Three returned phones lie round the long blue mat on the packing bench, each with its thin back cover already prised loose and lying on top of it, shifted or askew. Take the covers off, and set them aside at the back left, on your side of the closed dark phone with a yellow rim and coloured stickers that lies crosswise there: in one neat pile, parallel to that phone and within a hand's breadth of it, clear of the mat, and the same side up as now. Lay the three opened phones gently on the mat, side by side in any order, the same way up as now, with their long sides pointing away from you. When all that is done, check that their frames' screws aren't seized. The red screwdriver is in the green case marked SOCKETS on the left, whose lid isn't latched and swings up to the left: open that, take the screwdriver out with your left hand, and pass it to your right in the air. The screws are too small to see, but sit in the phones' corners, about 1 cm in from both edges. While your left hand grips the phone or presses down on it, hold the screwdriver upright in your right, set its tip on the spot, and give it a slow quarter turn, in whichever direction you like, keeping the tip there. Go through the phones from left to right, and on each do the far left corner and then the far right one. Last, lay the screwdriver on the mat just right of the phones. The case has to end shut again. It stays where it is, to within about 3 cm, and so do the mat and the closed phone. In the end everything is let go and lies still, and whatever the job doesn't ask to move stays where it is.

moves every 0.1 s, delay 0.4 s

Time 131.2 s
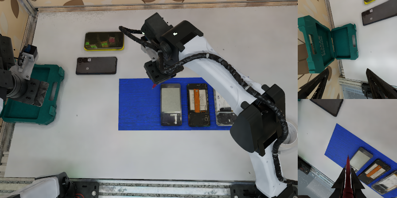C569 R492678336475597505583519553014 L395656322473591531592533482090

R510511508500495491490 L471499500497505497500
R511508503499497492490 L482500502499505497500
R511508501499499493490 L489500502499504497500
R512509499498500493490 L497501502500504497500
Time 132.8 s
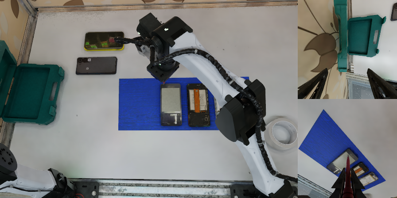C569 R497685343494600507569499572014 L366652325476595520596527491094

hold
hold
hold
hold
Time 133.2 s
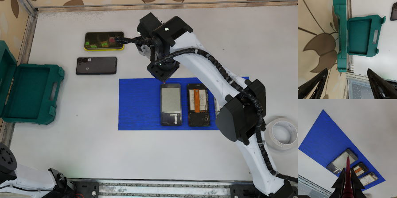C569 R497685343494600507569499572014 L366652325476595520596526491094

L497503503502500501500
L495507506503500502500
L494516506503501502500
L495524504
L495526501501500501500
L494523499
L501515498503499502500
L510510497503498501500
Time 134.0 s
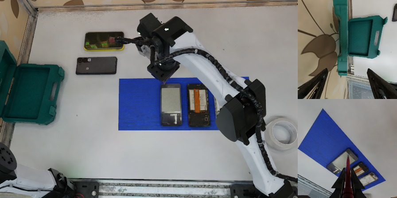C569 R497685343494600507569499572014 L365655326476595520596526491094

L521504495502498501500
L527502493502498500500
L538504493499497496500
L548507492497496492500
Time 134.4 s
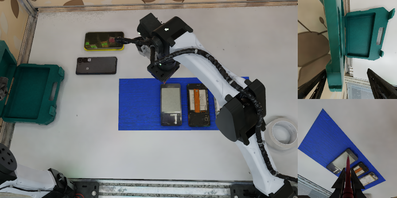C569 R497685343494600507569499572014 L365665325477596517596524490094

L557515494495496489500
L564523495494496487500
L564533496494497485500
L561539498495497485500
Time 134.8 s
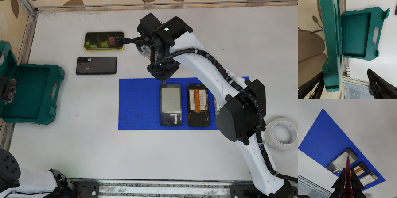C569 R497685343494600507569499572014 L371666324477596517596525491094

L551545497495497485500
L543548497495498487500
L532546496495498489500
L524543495495498492500
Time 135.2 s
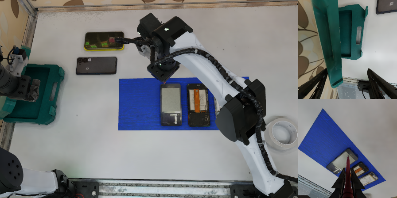C569 R497685343494600507569499572014 L389673324485598510598516490094

L515533497497498495500
L510526498499498497500
L507521498
L506520497
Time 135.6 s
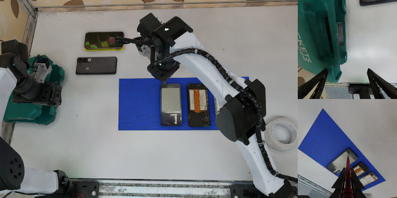C569 R497685343494600507569499572014 L401686323496600504599504488094

L506519495498499499500
L506519492497499499500
L505514492497499499500
L504511492
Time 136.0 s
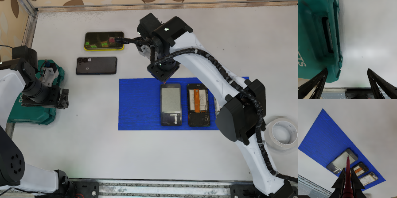C569 R497685343494600507569499572014 L403693323499600503599502489094

L503507493
L503507493
L505500487495499498500
L507493482493499497500
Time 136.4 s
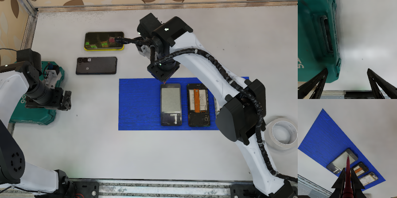C569 R497685343494600507569499572014 L404696323499600503599501489094

L518478489499500496500
L529463499507502495500
L552461505517508493485
L570466504523512491485
L582480497525516488470
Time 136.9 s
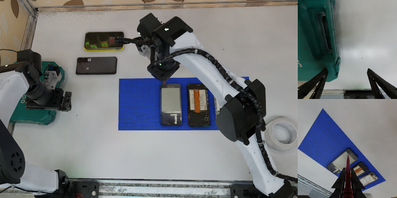C569 R497685343494600507569499572014 L405696321500600500599500490094

L585492492524518486478
L584495495527518485468
L585490501530519484479
L585487503532519482471
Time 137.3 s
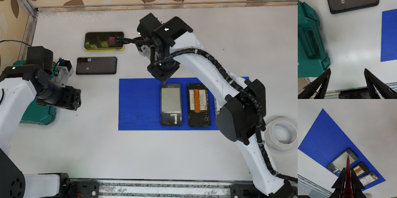C569 R497685343494600507569499572014 L422686321507599515597496477076

L584484504532519482482
L581484503530517481490
L579482504529516482500
L573485508527513482500
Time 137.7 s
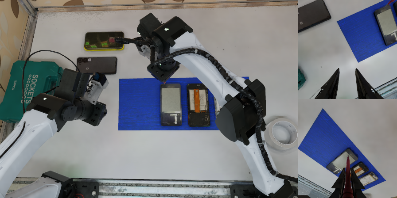C569 R497685343494600507569499572014 L449687313526592531587492451035

L569489512524511484500
L559498516519509486500
L553502518517507488500
L543506519514504491500
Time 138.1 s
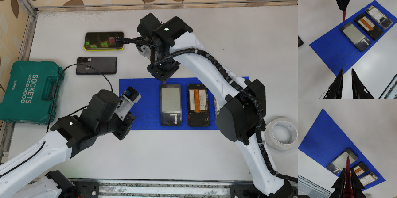C569 R497685343494600507569499572014 L474687308548578540570493429021

L536509518511503493500
L531505517509502494500
L530500518508500494500
L527491517508500494500
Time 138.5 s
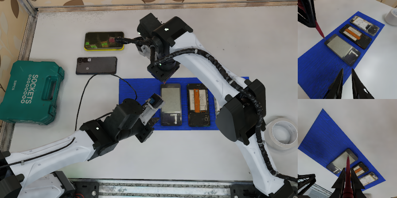C569 R497685343494600507569499572014 L491693308559569541560496420021

L523487515508500494500
L515485513507499494500
L510486510506499495500
L508487508505499496500
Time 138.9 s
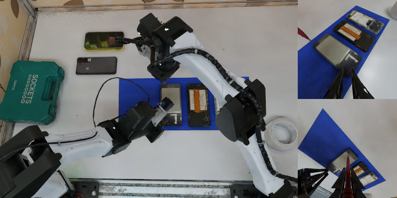C569 R497685343494600507569499572014 L499702310560569540558497418021

L508487508505499496500
L508487508505499496500
L507488508505499496500
L506490506504499497500
